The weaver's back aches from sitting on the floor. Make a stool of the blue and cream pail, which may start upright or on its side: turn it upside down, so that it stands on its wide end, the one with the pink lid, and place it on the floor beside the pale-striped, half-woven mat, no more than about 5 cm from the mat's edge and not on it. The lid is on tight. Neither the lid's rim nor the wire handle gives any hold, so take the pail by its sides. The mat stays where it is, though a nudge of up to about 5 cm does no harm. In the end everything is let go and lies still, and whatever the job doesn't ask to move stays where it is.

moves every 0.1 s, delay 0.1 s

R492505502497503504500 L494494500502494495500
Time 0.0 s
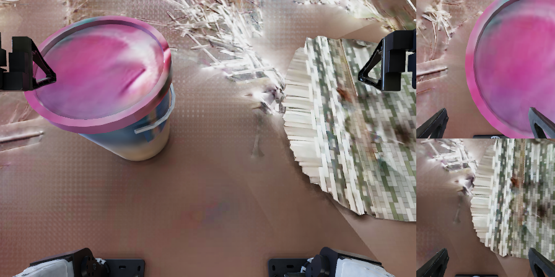C564 R566563307499588548600500501093 L431565308501589546600499500094

R484510505495506508500 L488488500504487491500
R478514507492509511500 L485485500505482486500
R476517507490511513500 L486484501505480483500
R475517506489513514500 L488489501504481480500
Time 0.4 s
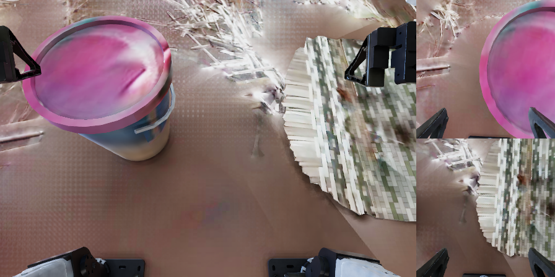C564 R562566309495589544600506498093 L426562308500587549599493512094

R474516506489514515500 L489493502503481479500
R473514505489515516500 L490497502502482478500
R472513506489515516500 L491498503502482477500
R470512506489515517500 L491500503502482477500
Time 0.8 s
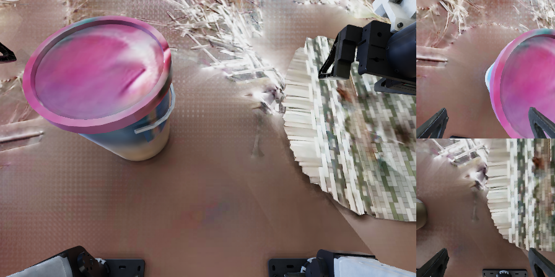C564 R555572312489593535597517485093 L420561308504586552592476532094

R469511506489514517500 L491501503502482476500
R469509506489514517500 L492504503501483476500
R469508506489514516500 L492506503500483475500
R468508506489514516500 L493509503499483475500
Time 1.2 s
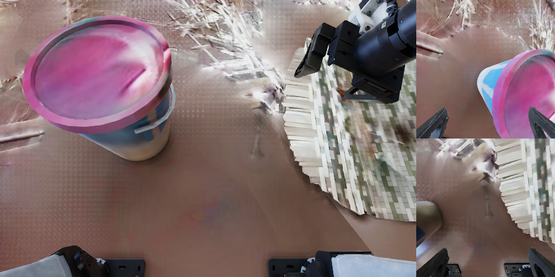C564 R547577314480595526591527470093 L414562309510584554577459549094

R468508506488514516500 L494512502499484474500
R468507507488514516500 L495514502498484474500
R468507509488514516500 L495514502498484474500
R467506509488514517500 L496514502497484474500
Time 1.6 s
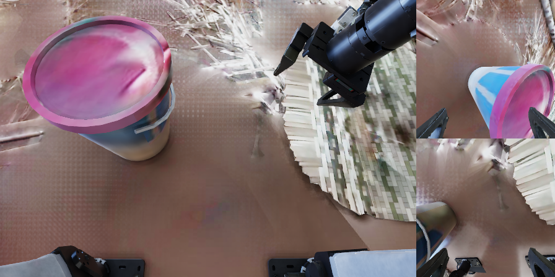C564 R538581316471594517582534455093 L410566309518582554557446562094

R467506509488513517500 L497514502497484474500
R467505510488513517500 L498514502496484474500
R466505510488513516500 L500515501496484474500
R465504511488513516500 L501515501495484474500
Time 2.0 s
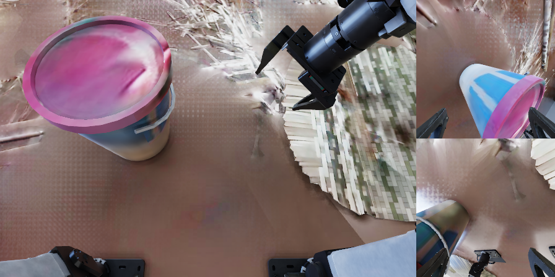C564 R530585318460591509571537440093 L407571309526580554533440573094

R465503511488513516500 L502515501495484474500
R466503511487513517500 L503514501494484474500
R466503512487513517500 L504515501493484474500
R465503512486513517500 L505515501493484474500
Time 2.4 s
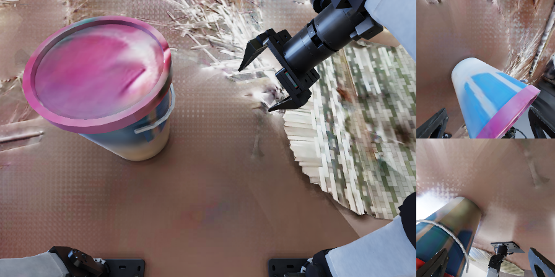C564 R521588321449586504558537427093 L407577308535577553508441580094

R464503512486513517500 L507515501492484474500
R464504511485513517500 L509515501492485473500
R465504511484513517500 L510515502492485473500
R466505511483513517500 L511516501491485473500
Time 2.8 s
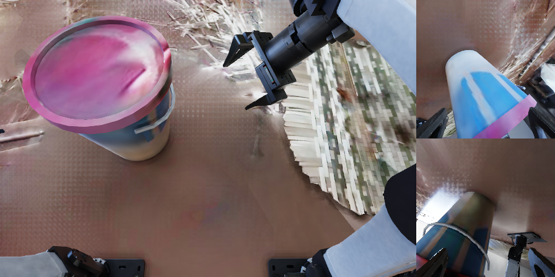C564 R512591324438579501543534416093 L408582308543573552484449585094

R466507510482512517500 L512516501490485473500
R465508510482512517500 L514515501490485473500
R465507510482511517500 L515515501490485472500
R474504507486508513500 L512509501493489479500
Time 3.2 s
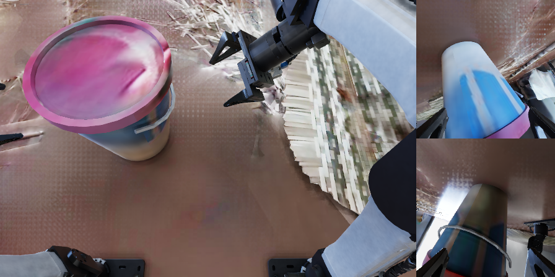C564 R503593328428570498528526408093 L411588308552569551463464586094

R477503507487507512500 L511507502494490480500
R479503505488506511500 L511506502495491481500
R479505504488506511500 L513508501494491480500
R482505502489504509500 L511506501495493483500
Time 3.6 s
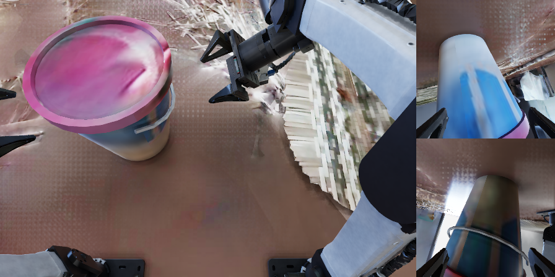C564 R498594331422562498518519404093 L413592308557564552452475584094

R484504502490503508500 L510504501496494485500
R486502503491503508500 L510503501497494486500
R486503502492502507500 L511504500497494485500
R486503501491502507500 L511504500496494485500
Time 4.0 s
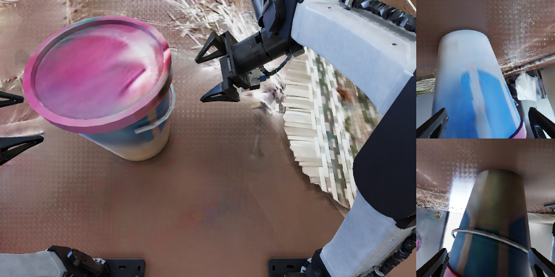C564 R494595332418557498512513402093 L415595308560560552445484582094

R486505501491502507500 L511503501497494485500
R486505500491502507500 L510503501497495485500
R489505499493501506500 L509502501497496487500
R492503498494500505500 L507499501498497490500
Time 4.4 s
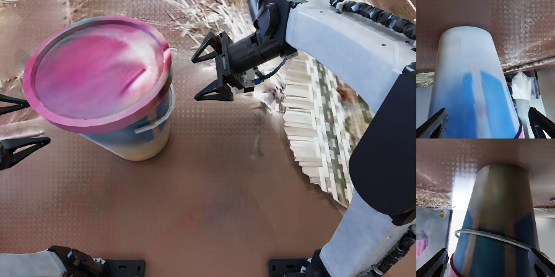C564 R491596333416554498509509401093 L417597308562557553441489580094

R494502498495499504500 L506497500498497492500
R495503497496499503500 L506497499499497492500
R495503497496499503500 L507497499499498492500
R495502497496499503500 L507497499499498492500
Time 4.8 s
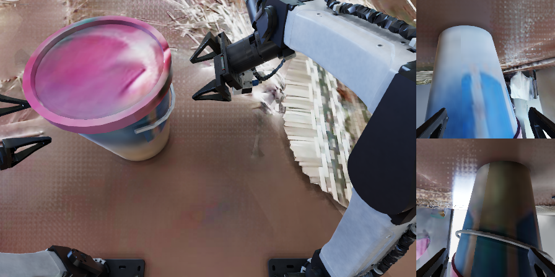C564 R491596334415553497508508401093 L417597308563556554440491580094

R496503497497499502500 L506496499499499494500
R497503497498499501500 L505498498498499495500
R499501498 L504499498498499496500
L502500499498500497500
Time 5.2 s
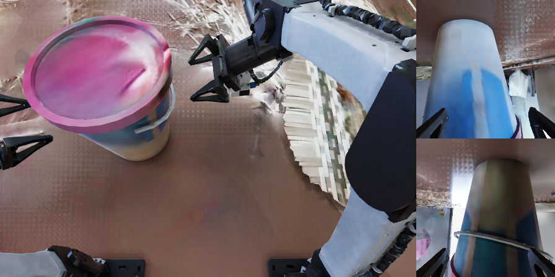C564 R490597333414551495509505401093 L418596308565553555439493579094

hold
hold
hold
hold
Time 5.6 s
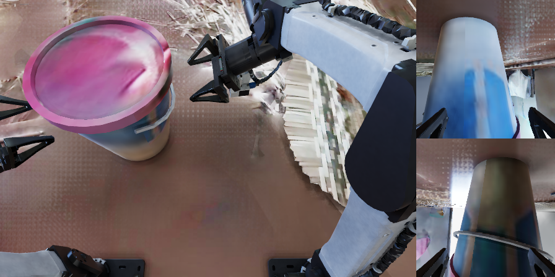C564 R489596333414551495509505401093 L418597308566552554438497579094

hold
hold
hold
hold
hold
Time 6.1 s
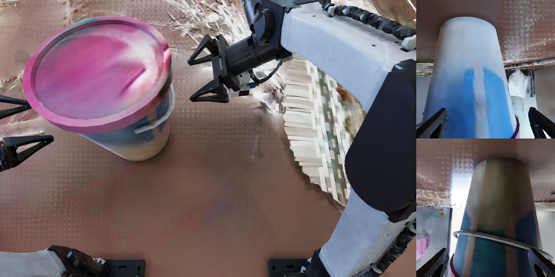C564 R489596333414551495509505401093 L418596308566552554438497579094

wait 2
R497509496498496507500 L507510492500501498500
R494517491496492514500 L513520485500502495500
R482521490495489518500 L525524490499503492500
R471518491495487520500 L530520500501504491500
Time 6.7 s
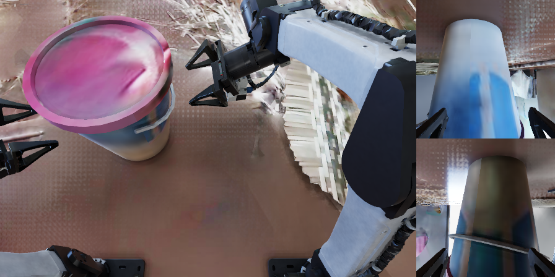C564 R488600331412546490512502401093 L421600305569551552440500580094

R466504494499489516500 L529510512503505494500
R463493493502490513500 L528503518503506495500
R469486494504492509500 L521500516502504496500
R476484496503494507500 L516500512501503496500
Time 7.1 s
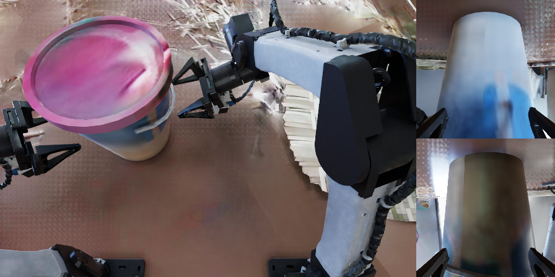C564 R479606328408534478523498403093 L431603307575547546447502585094

R483487497502495506500 L511499507501501496500
R487489494500496505500 L509498505500500495500
R483488487499494506500 L511495503500500494500
R478485481499491508500 L515492502501501492500
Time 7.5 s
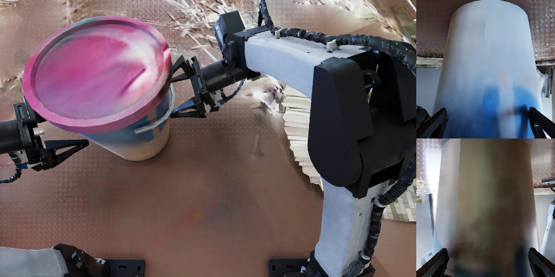C564 R475604327408532476525500403093 L434603309577545545449503586094

R488484491501494508500 L524490514503504491500
R498482501503497509500 L532487525505507489500
R507481508503499509500 L541486535506510488500
R500500500500500500500 L500500500500500500500
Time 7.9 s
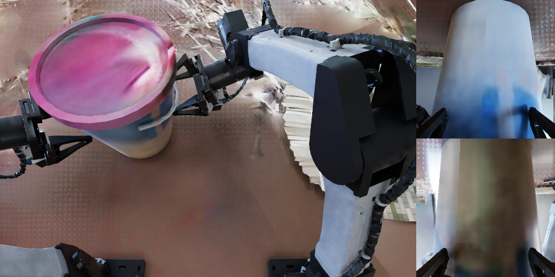C564 R477604329408531478523500403093 L436603312579545542451504587094

R500500500500500500500 L500500500500500500500
R494499495 L494500489
R494499494 L499500491
R494499494 L500500493
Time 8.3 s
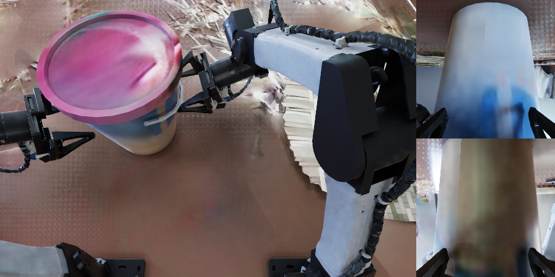C564 R480604331407531480521500402093 L436603313580544541452504588094

R494499494 L500501494
R494499494 L500501495
R494499494 L500501496
R494499495 L500501496
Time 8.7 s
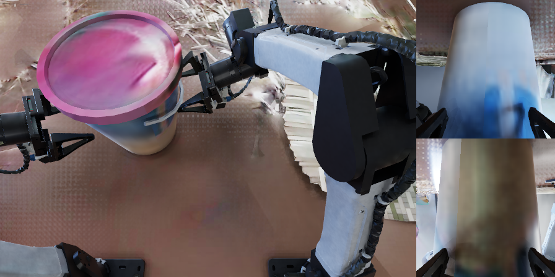C564 R480604331407531480521500402093 L436603313580544541453504588094

R494499495 L500501497
R496499496 L501501497
R498499498 L501501497
L501500498
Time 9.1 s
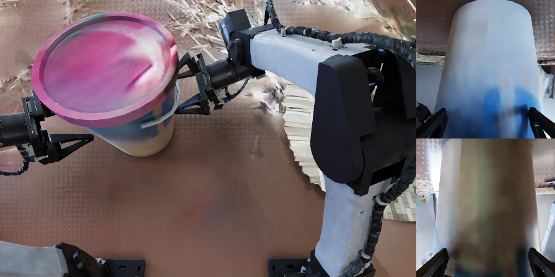C564 R478604329408531478523500403093 L436603312580544541452505588094

hold
hold
hold
hold
hold
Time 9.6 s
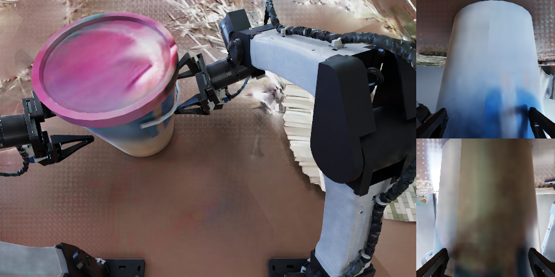C564 R478604329408531478523500403093 L436603312580544541452505588094

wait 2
R496496498500498502500 L501500499501499499500
R492493496501497504500 L501500498501498498500
R488491492500495505500 L504498498501499496500
R485490488500494505500 L506495501502500495500
R481487482499492507500 L510492502502501493500
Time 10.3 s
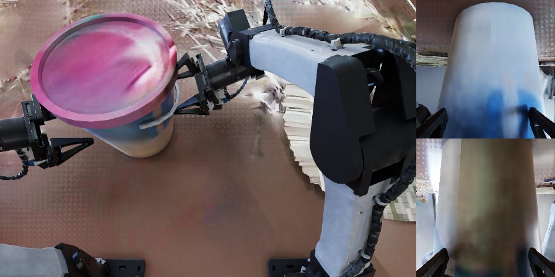C564 R477604329408531478523500403093 L436604310579544542451505587094

R476485477499490508500 L515490503502502491500
R480484482500491508500 L519488508503503491500
R485483487501493509500 L523486513504504490500
R491482493501495509500 L528485521505506489500
R497481499502496509500 L534483527507508488500
R502481505503498510500 L540482532508510487500
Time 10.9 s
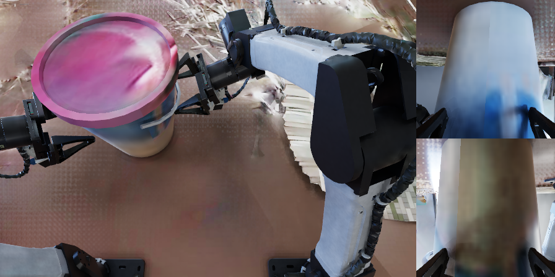C564 R479604330407531479522499403093 L437604312579545541452505587094

R504480507504498510500 L542481534508510486500
R502480508504498510500 L543481534508510484500
R501480509504498510500 L544480533507510483500
R501480510504498510500 L545480533507511482500
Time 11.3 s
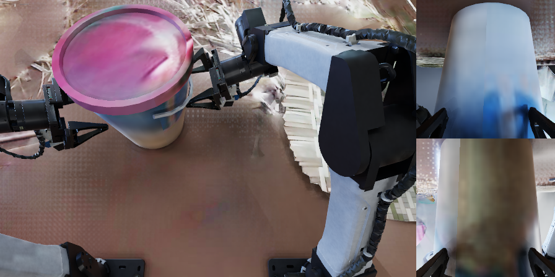C564 R486604335406529484516499401094 L443604320582544537458503591094

R501480510504498510500 L547480532507512482500
R502480511505499510500 L550480532507513481500
R502480511505499510500 L552479531507513481500
R501479512505499509500 L553479530507513481500
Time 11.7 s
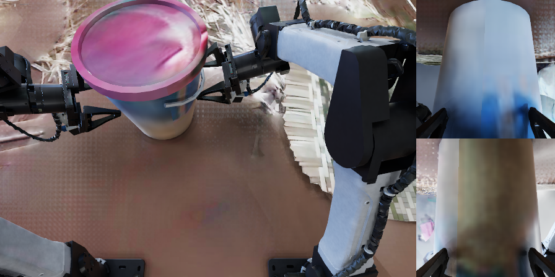C564 R492604340404528490510498401094 L449605329585541532464503593094

R500479512505498509500 L553479529506513481500
R498476512506498510500 L555477528507514480500
R497474510506497511500 L557475526507516479500
R495469507507496513500 L559471523508517478500
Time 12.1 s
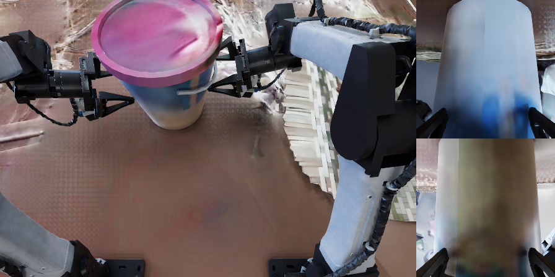C564 R499604346404526496503499400094 L455605338588537528469503595094

R491464505508495514500 L559467520509517477500
R490458502509494516500 L557463518509517477500
R490452502511493517500 L556458518510517476500
R487451485517491517500 L554457500516517478500
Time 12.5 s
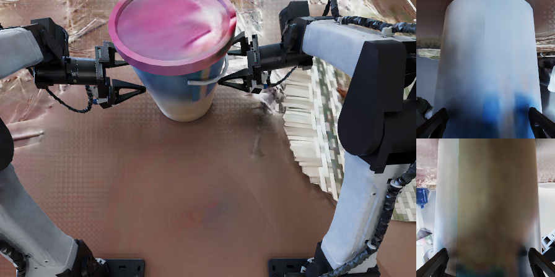C564 R506604351403525503497500400094 L462604346591534523475503597094

R483450466523488517500 L550455480522516480500
R479452449528486515500 L545458460526516483500
R478452441531486512500 L542458452530515487500
R476453449532486512500 L540459459530515488500
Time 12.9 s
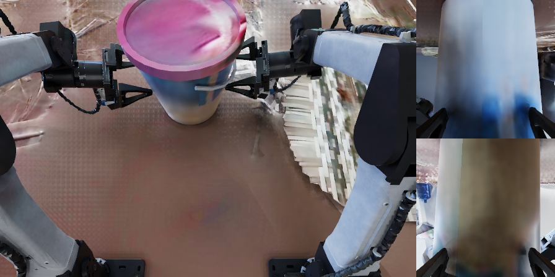C564 R510604345403522507494505400094 L466604341593530521478498598094

R478457451535486510500 L535463460533515491500
R481462451537487508500 L531467459536515494500
R481466457533487507500 L530470464533515494500
R483470458533488506500 L529472464533514495500
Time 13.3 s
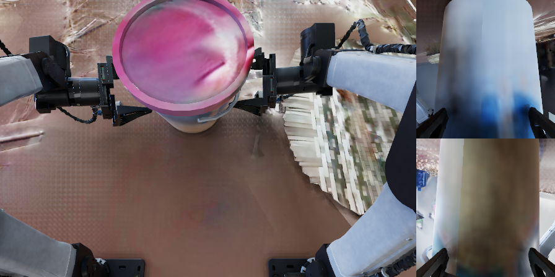C564 R512601333403522509496524403094 L467602329592530524481481596094

R485474462535488505500 L527474466534514495500
R487476461537489504500 L525476465535514496500
R488477462537490504500 L524477466536513496500
R489479464537490505500 L523478468536513495500
